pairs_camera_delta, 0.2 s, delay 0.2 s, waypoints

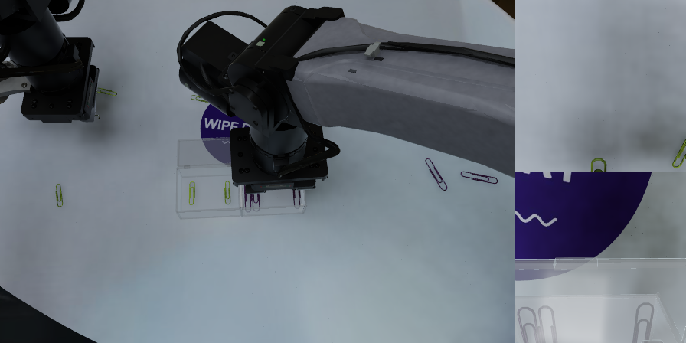R 25 12 569, 3 37 93, 100 -7 0, 32. L -224 -77 588, -1 37 93, -1 -93 37, 7. Camera 567, 0 -36 -93

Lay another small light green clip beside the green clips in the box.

R: position x=+1 y=-28 z=-74 rotation rx=+0.3 ry=-0.9 rz=+0.6 grip=-1 | L: position x=+40 y=+11 z=-67 rotation rx=-0.4 ry=+7.7 rz=+20.3 grip=-4
